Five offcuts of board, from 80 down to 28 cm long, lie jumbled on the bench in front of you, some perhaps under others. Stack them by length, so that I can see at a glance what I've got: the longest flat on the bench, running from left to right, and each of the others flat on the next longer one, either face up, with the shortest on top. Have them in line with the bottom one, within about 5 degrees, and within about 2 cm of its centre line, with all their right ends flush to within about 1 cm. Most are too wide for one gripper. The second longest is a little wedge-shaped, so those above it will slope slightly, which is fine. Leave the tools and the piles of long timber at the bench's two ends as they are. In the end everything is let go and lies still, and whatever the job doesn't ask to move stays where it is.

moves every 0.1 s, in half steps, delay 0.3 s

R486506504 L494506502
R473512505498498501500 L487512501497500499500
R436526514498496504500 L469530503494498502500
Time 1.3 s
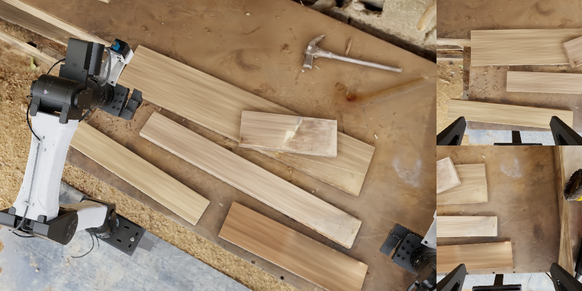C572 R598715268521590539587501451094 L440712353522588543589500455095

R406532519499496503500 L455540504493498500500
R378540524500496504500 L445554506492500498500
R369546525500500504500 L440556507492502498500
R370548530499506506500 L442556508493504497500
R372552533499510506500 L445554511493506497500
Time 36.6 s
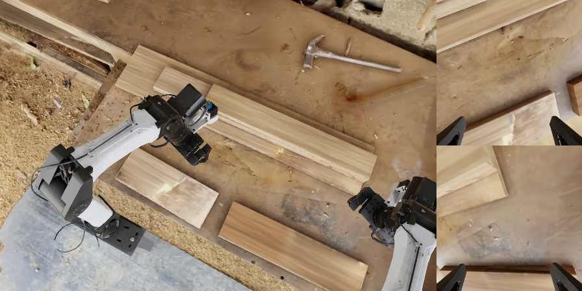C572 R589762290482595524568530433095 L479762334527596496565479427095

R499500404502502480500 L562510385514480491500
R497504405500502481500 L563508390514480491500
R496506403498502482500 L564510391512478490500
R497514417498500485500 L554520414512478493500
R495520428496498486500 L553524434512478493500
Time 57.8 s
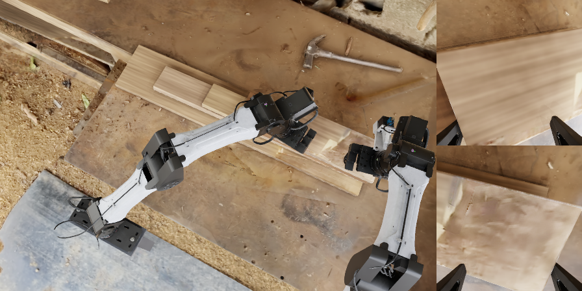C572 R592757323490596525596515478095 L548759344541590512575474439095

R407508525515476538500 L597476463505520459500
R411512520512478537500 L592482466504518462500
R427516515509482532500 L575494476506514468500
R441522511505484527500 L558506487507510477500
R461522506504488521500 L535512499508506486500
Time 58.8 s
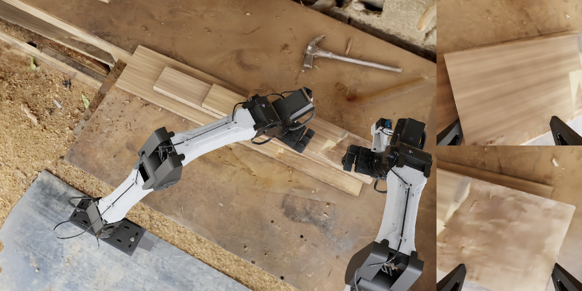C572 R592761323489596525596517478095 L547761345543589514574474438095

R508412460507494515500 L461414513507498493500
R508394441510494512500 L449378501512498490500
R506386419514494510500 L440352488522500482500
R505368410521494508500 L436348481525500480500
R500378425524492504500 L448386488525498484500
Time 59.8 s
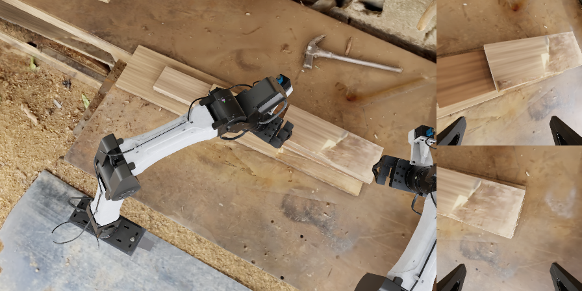C572 R601735311488592536596520481095 L531736341551584518570471435094

R480494487502494511500 L511476514512496493500
R481494488502494511500 L512472516514496491500
R484492489504496510500 L510474512512496493500
R489490490503498505500 L508478509507498493500
R494490494 L505482504506500494500
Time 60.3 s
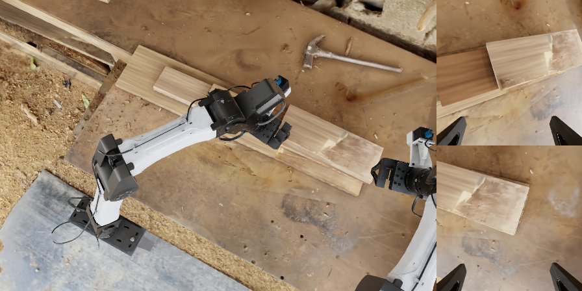C572 R600735310485592536596522484095 L530737342550584520571473435094

R496490498 L503486501
R500494500 L502492499
hold
L501504497
L501504497
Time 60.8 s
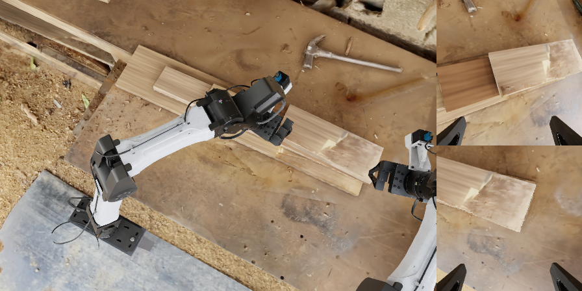C572 R598734308482591537596525486095 L531734344553581524571474435094

L501504497
L501504497
L501504497
L501504497
L501504497
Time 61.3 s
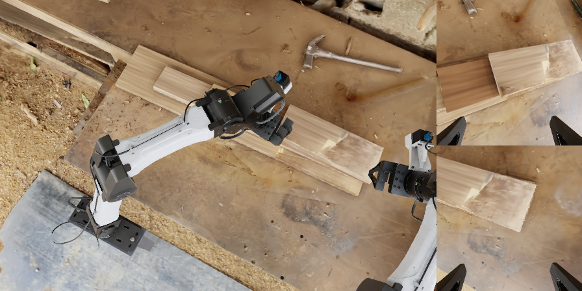C572 R598733308482591537596525486095 L531733344553581524571474434094

L501504497
hold
hold
hold
hold
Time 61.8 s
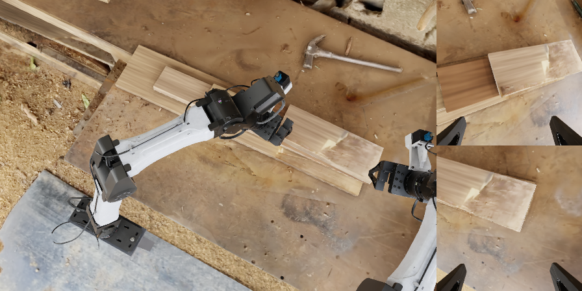C572 R598733308482591537596525486095 L531733344553581524571474434094

hold
hold
hold
hold
hold
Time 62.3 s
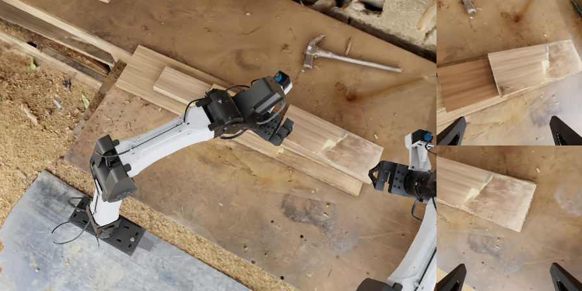C572 R598733308482591537596525486095 L531733344553581524571474434094

done
